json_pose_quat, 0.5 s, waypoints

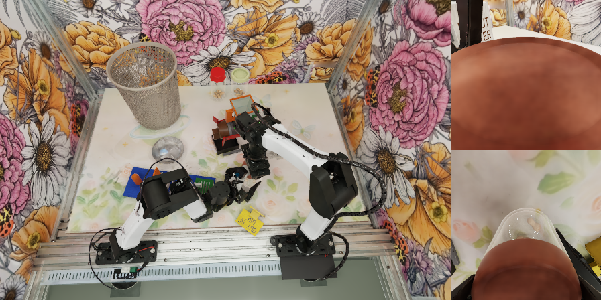R 255 -140 115, 2 0 -100, -98 -21 -2, 85. L 248 -132 49, 63 -75 -17, -77 -64 0, 84. Camera -155 -19 937, 51 -2 -86, -4 -100 0
{"right": {"position": [0.255, -0.140, 0.115], "rotation": [0.005, -0.779, 0.627, -0.006], "gripper": 0.085}, "left": {"position": [0.248, -0.132, 0.049], "rotation": [0.270, 0.694, -0.325, 0.583], "gripper": 0.084}}

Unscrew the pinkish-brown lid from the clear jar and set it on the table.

{"right": {"rotation": [0.005, -0.774, 0.633, -0.005], "gripper": 0.078}, "left": {"position": [0.248, -0.133, 0.052], "rotation": [0.272, 0.691, -0.327, 0.585], "gripper": 0.081}}
